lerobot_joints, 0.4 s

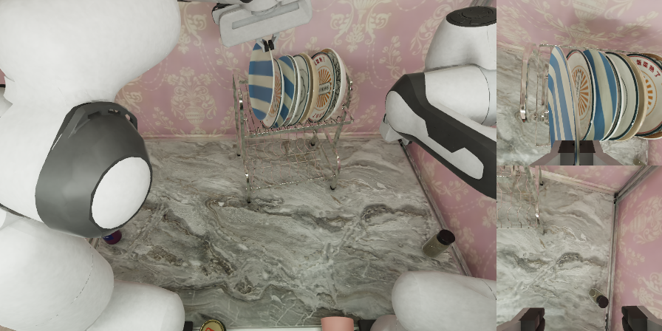R joints -10 -44 11 -149 -6 113 36, 349 -324 410, 12 -23 -97, 14 -96 24, 57. L joints -8 -1 -19 -95 -6 107 9, 526 20 529, 15 -18 -97, 17 -96 21, 3. Camera -122 68 871, 64 0 -77, 0 -100 -1
{"right_j1.pos": -10.5, "right_j2.pos": -43.7, "right_j3.pos": 11.4, "right_j4.pos": -149.4, "right_j5.pos": -5.5, "right_j6.pos": 113.3, "right_j7.pos": 36.2, "right_grip.pos": 73, "left_j1.pos": -7.8, "left_j2.pos": -0.8, "left_j3.pos": -18.8, "left_j4.pos": -94.8, "left_j5.pos": -6.2, "left_j6.pos": 106.5, "left_j7.pos": 9.0, "left_grip.pos": 4}

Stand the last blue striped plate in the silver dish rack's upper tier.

{"right_j1.pos": -10.5, "right_j2.pos": -43.7, "right_j3.pos": 11.4, "right_j4.pos": -149.4, "right_j5.pos": -5.5, "right_j6.pos": 113.3, "right_j7.pos": 36.2, "right_grip.pos": 76, "left_j1.pos": -7.9, "left_j2.pos": 2.2, "left_j3.pos": -19.0, "left_j4.pos": -92.2, "left_j5.pos": -5.6, "left_j6.pos": 108.1, "left_j7.pos": 11.6, "left_grip.pos": 0}
